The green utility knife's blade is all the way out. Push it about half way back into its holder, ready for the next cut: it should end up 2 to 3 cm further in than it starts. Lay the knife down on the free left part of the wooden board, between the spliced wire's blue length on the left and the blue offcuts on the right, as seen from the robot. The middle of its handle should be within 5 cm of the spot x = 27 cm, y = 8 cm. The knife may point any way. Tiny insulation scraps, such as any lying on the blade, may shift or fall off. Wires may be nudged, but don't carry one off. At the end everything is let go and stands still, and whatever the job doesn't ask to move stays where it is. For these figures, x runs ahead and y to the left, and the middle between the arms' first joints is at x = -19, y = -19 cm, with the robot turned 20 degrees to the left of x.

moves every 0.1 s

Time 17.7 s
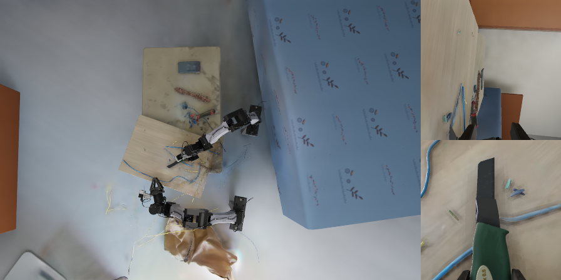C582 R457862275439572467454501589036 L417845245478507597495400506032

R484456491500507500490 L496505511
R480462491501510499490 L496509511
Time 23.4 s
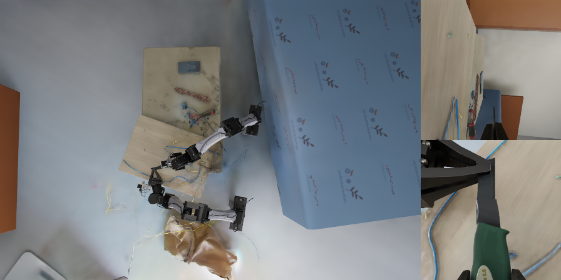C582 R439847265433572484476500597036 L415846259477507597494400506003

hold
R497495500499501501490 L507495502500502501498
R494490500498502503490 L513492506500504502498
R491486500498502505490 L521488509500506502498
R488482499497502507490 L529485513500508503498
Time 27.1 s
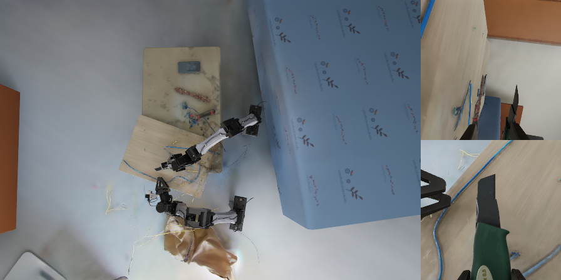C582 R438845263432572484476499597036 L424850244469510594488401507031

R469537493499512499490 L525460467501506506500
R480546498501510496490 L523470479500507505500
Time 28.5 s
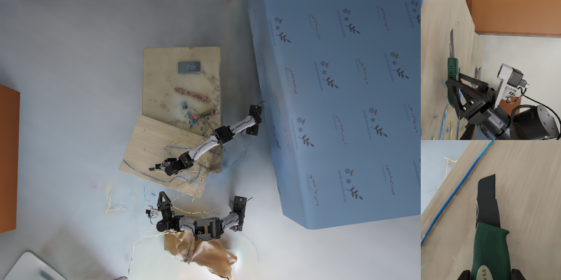C582 R427860260430571493491501600036 L431835225472508596494400507031

R500531501 L508496503
R501531501502501497490 L505500502
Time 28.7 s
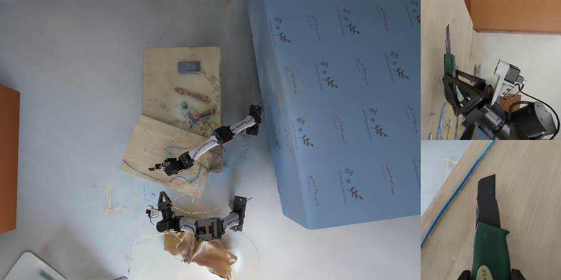C582 R427860260430571493491501600036 L432833225473508596495400507031

R501532502502501497490 L503503502
R501529502502501497527 L501502502
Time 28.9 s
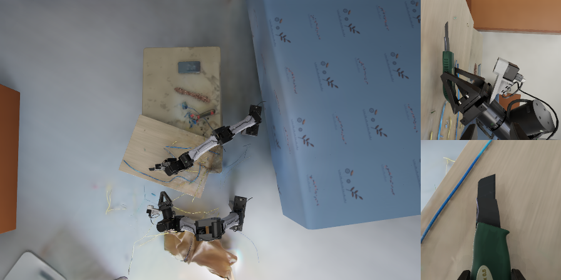C582 R427863260431572493492501600037 L432834225473508596494400507031

R501522501502500498527
R501507501501500499524
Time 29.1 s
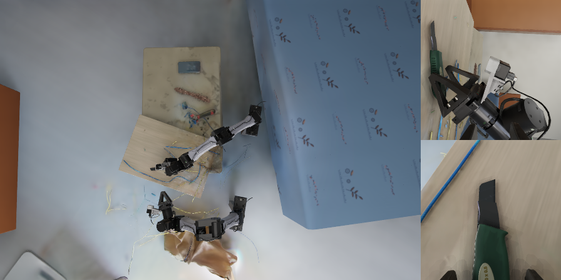C582 R427866260431572494492500600062 L433834225474508596493400507031

R500495500
R502481501
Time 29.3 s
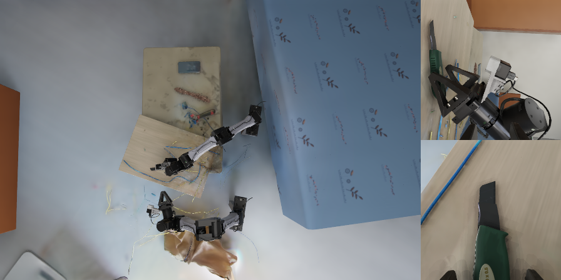C582 R427865260431572494492500600062 L433834225474508596493400507031

R503467501
R503467501
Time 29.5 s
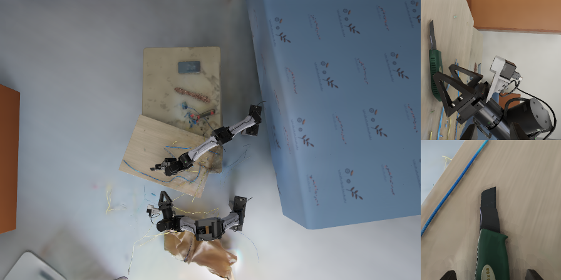C582 R427863260431572494492501600062 L433834225474508596493400507031

R512463503
R521466505502500497500
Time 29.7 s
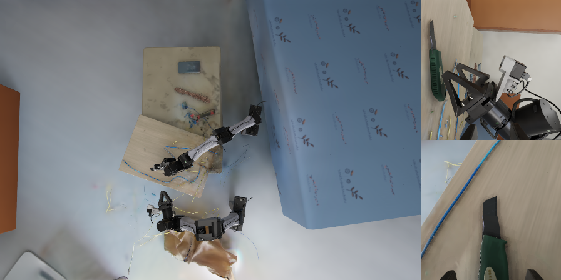C582 R427859260430571494492501600062 L433834225474508596493400507031

R526465506502500496500
R523460503
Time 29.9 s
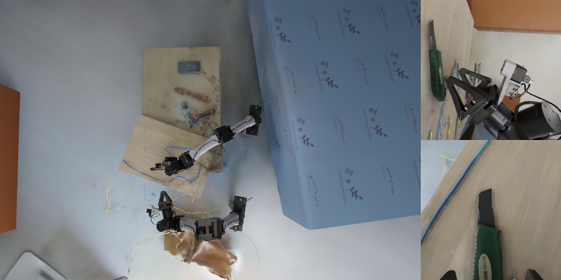C582 R429856261431572495493500600062 L433834225474508596493400507031

R521460500
R521468501
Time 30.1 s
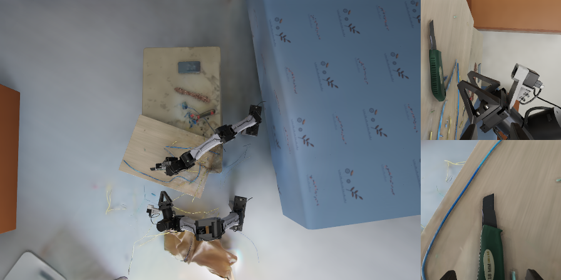C582 R431851261430571494492501600062 L433834225474508596493400507031

R522477503
R520480503502499498500
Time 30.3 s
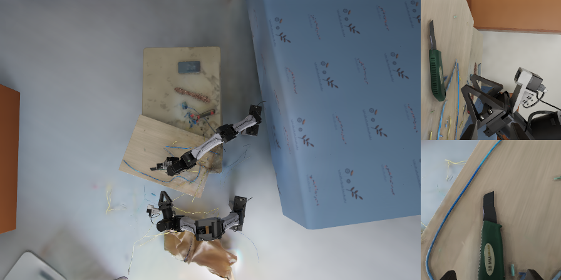C582 R433850261431572494492501600062 L433834225474508596493400507031

R518480503
R516477502
